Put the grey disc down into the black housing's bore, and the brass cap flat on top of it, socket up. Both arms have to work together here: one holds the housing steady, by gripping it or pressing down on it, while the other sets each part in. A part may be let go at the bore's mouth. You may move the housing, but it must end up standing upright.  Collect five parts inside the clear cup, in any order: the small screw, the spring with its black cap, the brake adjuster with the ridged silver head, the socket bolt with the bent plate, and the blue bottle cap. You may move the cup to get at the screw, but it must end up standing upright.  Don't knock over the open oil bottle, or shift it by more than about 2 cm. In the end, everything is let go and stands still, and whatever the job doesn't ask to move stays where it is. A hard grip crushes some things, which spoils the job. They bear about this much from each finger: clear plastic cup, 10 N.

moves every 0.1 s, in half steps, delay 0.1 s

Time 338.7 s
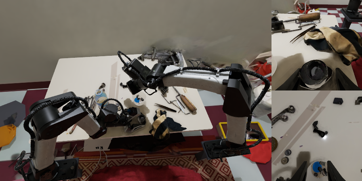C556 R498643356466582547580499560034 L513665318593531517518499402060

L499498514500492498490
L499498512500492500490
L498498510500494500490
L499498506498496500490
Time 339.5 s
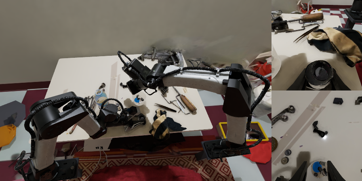C556 R498643356466582547580499560034 L513665320593531521522499402039

L500498500500502500495
L500498500500500500505
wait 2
L498468498502504498500
L495438495502506498500
L493410492505508497500
L471404484507514495500
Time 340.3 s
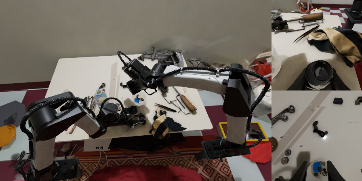C556 R498643356466582547580499560034 L513662319593532520522498402039

L444422476507520497500
L438468472503518505500
L428508462498518508500
L424526453498520508500
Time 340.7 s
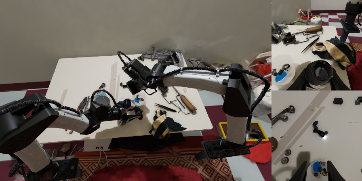C556 R498643356466582547580499560034 L507648320594527519519502402039

L424526453499520504500
L421518458502518500500
L424510461505518497500
L429504460507518497500
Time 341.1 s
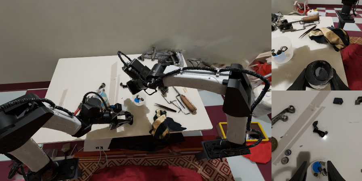C556 R498643356466582547580499560034 L497655317593533514516498401039

R475500491507508508500 L428496462509518494500
R449498481512514513500 L425492459512520490500
R439496479515516516500 L434494457508520491500
R438508472517520518500 L447500460510520492500
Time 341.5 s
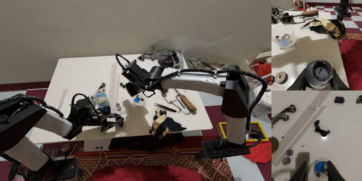C556 R497644355467581548581498559034 L484658315593534512514497401039

R446514476520524521500 L463500461510520490500
R453516482520526521500 L467506464510516492500
R456528476521526519500 L475520464504514493500
R462536476519524516500 L483530464499514496500
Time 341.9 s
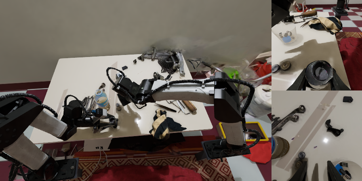C556 R487649346466576556584498554034 L476659313594531511512500401039

R466534478517522514500 L489530465497512497500
R476522487516520512500 L490518469498510498500
R482516500512516511500 L494506472501510496500
R482508508510514510500 L493502474501510496500
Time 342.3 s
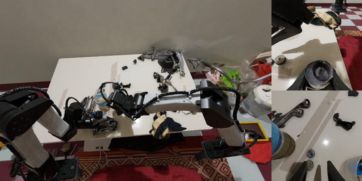C556 R482657340468572561587497549034 L475664312594532509510498401039

R481504512510510512500 L494502472499510496500
R479502510508508512500 L494502472499508496500
R478496508508506512500 L493502474499508496500
R478496506508506510500 L491502474497508497500
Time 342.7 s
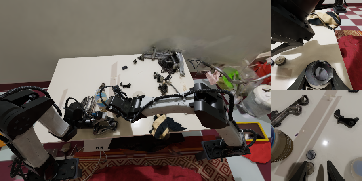C556 R481661340470571564589496546034 L475664312595531509510500400039

R478498506506506509500 L494502478497508497500
R478496506506506509500 L497500485
R480492506506506509500 L498502489
R482486508506504509500 L497504493
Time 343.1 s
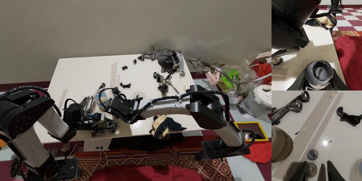C556 R480665340471571564589495545034 L475664309595530506506499400039

R484482507506504509500 L498504498
R486480507506504509500
R486480507506504509500
R486480507506504509500
R486480507506504509500
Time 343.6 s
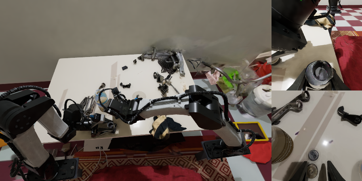C556 R480665340471570565589496545034 L474664309595529505506499400039

R488482508504504509500
R491486504505504507500
R495492503
hold
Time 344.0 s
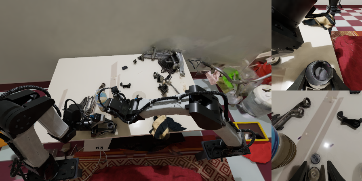C556 R478663341469568567590498544034 L474664309595530505506498400039

hold
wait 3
R497514503
R494522507
R494528509 L500504500
